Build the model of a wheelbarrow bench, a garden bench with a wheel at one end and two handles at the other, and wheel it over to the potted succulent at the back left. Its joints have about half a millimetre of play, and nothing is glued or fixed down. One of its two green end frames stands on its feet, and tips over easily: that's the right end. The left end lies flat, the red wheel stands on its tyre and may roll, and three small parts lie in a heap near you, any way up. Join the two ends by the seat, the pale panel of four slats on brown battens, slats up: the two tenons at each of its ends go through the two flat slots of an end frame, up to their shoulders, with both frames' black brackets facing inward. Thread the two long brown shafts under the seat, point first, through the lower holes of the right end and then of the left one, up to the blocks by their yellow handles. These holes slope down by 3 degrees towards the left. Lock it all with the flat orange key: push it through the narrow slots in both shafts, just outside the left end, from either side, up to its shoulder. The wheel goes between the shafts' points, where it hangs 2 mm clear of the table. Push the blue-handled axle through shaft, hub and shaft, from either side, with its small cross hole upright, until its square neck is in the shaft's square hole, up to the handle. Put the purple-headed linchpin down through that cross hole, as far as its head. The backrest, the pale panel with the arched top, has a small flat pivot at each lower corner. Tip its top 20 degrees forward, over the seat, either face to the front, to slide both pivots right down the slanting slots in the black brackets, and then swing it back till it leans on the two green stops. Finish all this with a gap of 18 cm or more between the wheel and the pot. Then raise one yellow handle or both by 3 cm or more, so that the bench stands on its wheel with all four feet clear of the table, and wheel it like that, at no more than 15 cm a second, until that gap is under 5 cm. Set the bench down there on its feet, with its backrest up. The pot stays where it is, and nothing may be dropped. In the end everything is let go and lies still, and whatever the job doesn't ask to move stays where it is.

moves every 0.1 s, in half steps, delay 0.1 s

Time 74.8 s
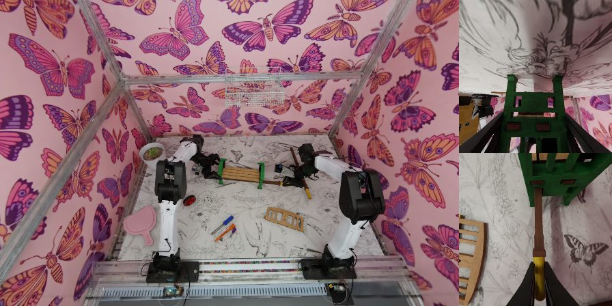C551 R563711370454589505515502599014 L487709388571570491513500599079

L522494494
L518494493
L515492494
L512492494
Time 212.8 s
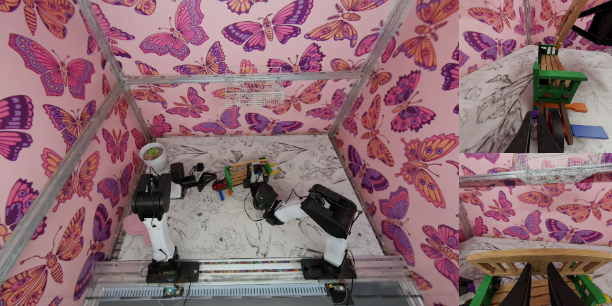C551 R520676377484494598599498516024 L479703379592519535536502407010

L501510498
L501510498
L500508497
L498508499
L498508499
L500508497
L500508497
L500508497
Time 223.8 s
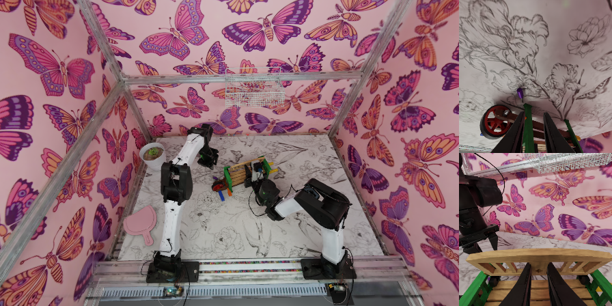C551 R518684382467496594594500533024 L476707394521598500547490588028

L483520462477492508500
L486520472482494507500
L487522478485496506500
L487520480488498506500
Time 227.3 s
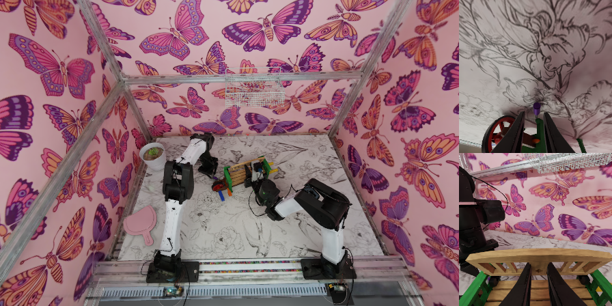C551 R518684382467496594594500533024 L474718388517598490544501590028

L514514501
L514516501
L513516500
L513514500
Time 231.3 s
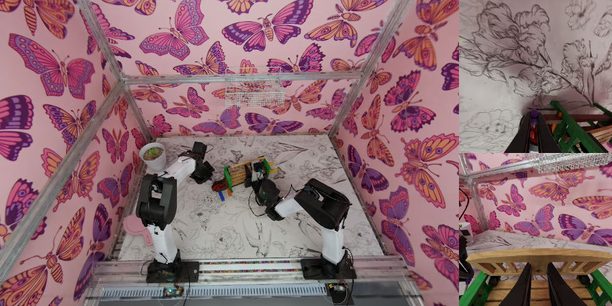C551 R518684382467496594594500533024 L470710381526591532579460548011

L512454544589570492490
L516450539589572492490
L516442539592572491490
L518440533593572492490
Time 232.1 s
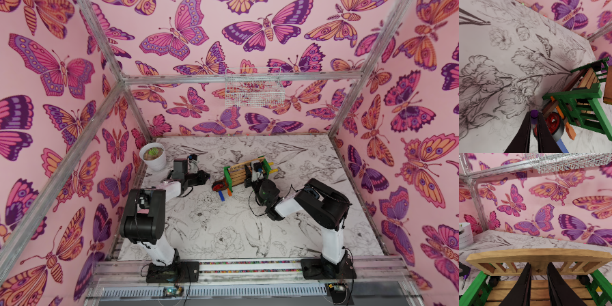C551 R518684382467496594594500533024 L470703382562554557578449463011

L519448502595576494490
L519460492591576496490
L516462485589576494490
L519462482585572494490
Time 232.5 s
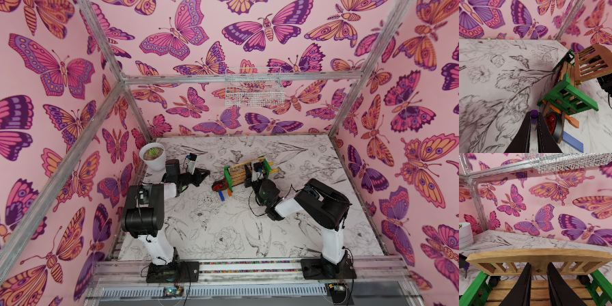C551 R518684382467496594594500533024 L471699382581532550559467426010

L518462483582566494490
L528470483566554495490
L533482480554542495490
L532500481536528495490
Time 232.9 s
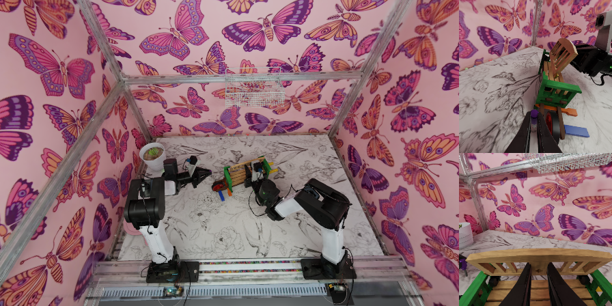C551 R518684382467496594594500533024 L474695379592518536538489408010

L528514486525518496490
L521526488515514496490
L513532490510510497490
L508528493508508496490
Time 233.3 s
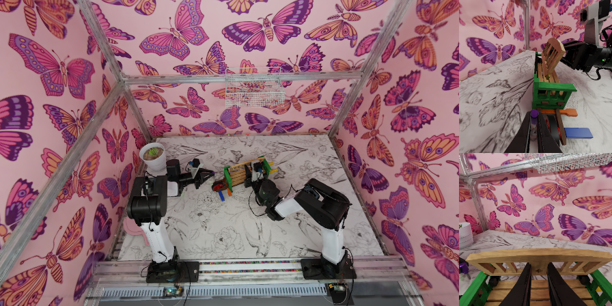C551 R518684382467496594594500533024 L477697379593515532533496406011

L506524492507508498490
L505518494507508498490
L505514494507508498490
L505514494505508496490
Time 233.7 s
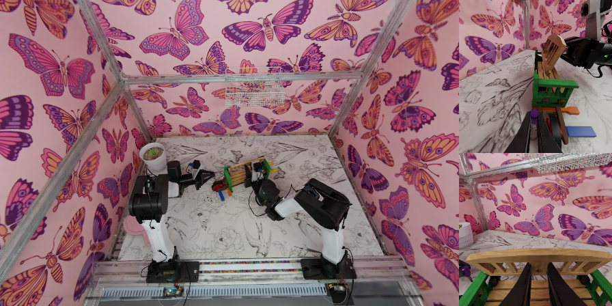C551 R518684382467496594594500533024 L477698378593515532533497406011

L505514494505508496490
L505514494504508498490
L504512491504508498490
L503510492502506497490
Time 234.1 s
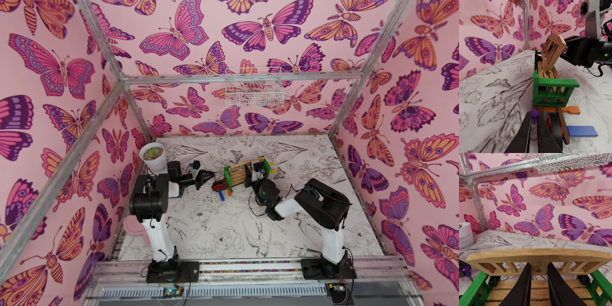C551 R518684382467496594594500533024 L478699378594514531532497405011

L504504495504504498490
hold
hold
hold
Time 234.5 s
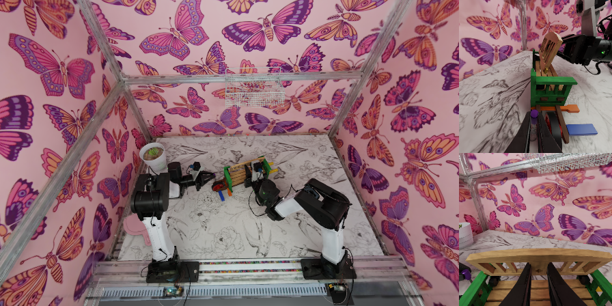C551 R518684382467496594594500533024 L478700378595512530530500405011

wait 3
L500504500502500501490
L500506500
L500510500502502501490
L502512501
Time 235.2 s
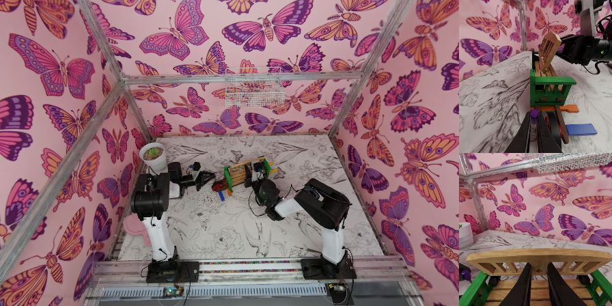C551 R518684382467496594594500533024 L478700378595512530530499405011

L502512501
L502510501
L502508501
L500504503
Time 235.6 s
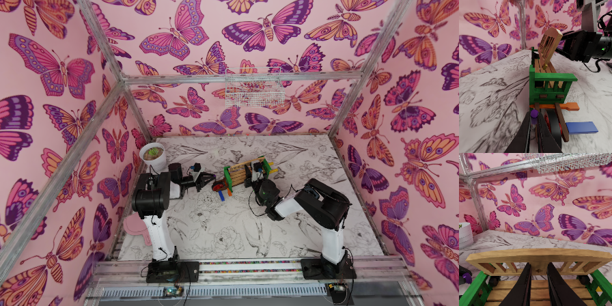C551 R518684382467496594594500533024 L478702377595513529530498404011

L500502503
hold
hold
hold
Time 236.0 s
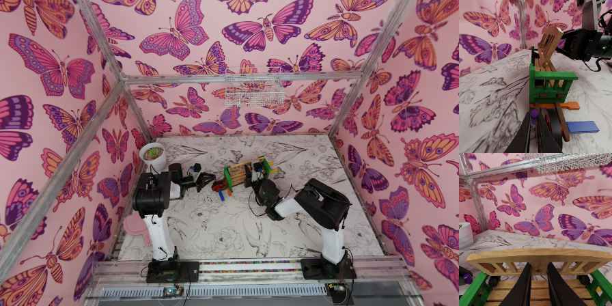C551 R518684382467496594594500533024 L478703377595513529530498404011

hold
hold
hold
L499500502
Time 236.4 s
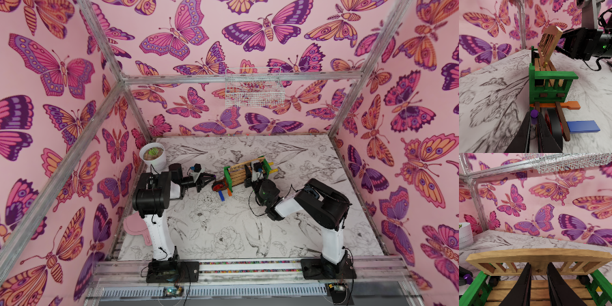C551 R518684382467496594594500533024 L478703377595513529529500404011

hold
L500500503
L500500503
hold
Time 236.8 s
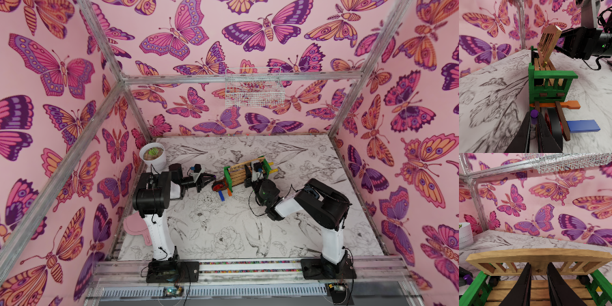C551 R518684382467496594594500533024 L478703377595513529529500404011

L499500504
hold
hold
hold
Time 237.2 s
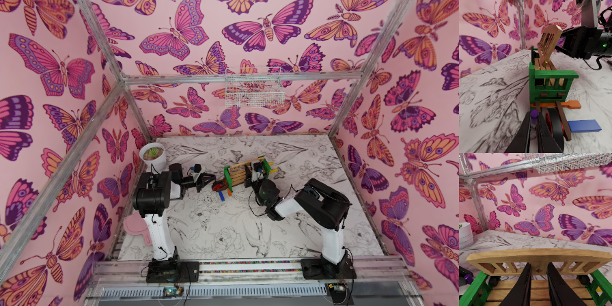C551 R518684382467496594594500533024 L478703378595513529529500404011

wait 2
L500500500
L500502500
L500504500
L500506500
L498506499
L500506500
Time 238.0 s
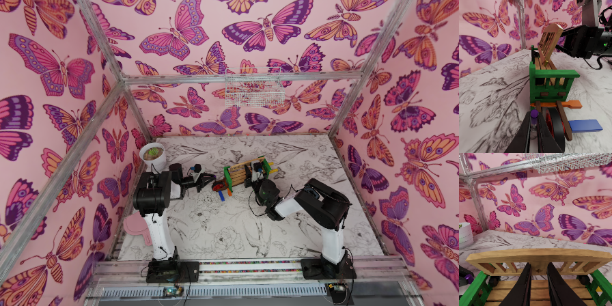C551 R518684382467496594594500533024 L478704378595513529529500404011

L500506500
L500506500
L498504499
L498502499
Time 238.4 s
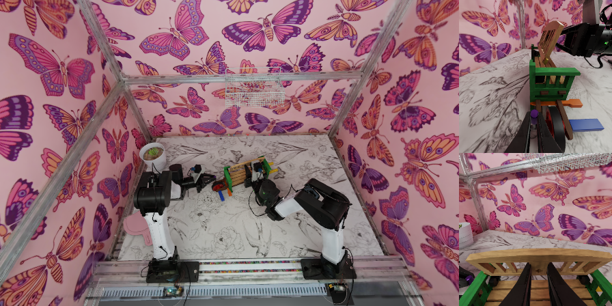C551 R518684382467496594594500533024 L478705378595513529529500404011

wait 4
L500504500
L500504500
L500508500
L500510500
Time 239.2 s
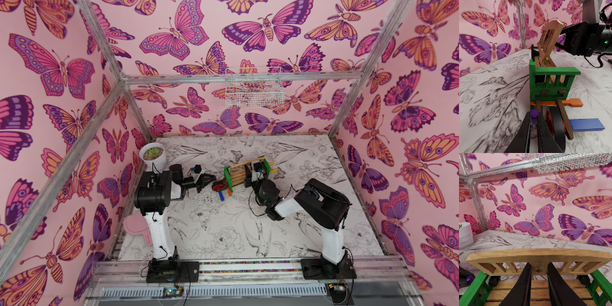C551 R518684382467496594594500533024 L478705378595512529529501404011

L499512502
L499514502
L499512502
L499510502
